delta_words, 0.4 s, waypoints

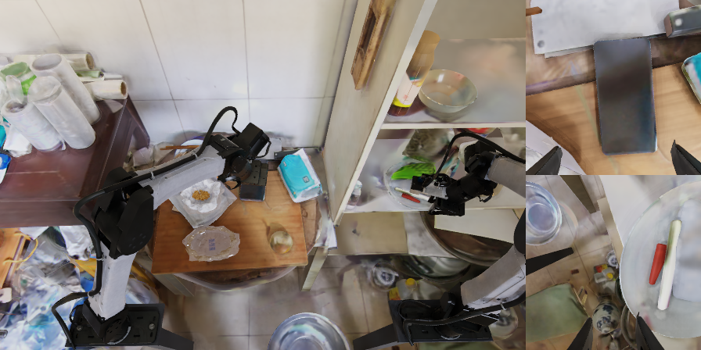R 482 803 414, -20 97 13, 33 -6 94, 34. L -63 757 496, 8 92 39, 99 -2 -15, 91. Camera 842, -1 84 55, 100 2 0

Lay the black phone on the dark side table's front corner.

R right 31 down 7 away 36 tipaway 1 ccw 1 tipright 1 open 1 L right 16 up 5 away 10 tipaway 5 ccw 4 tipleft 1 open 1
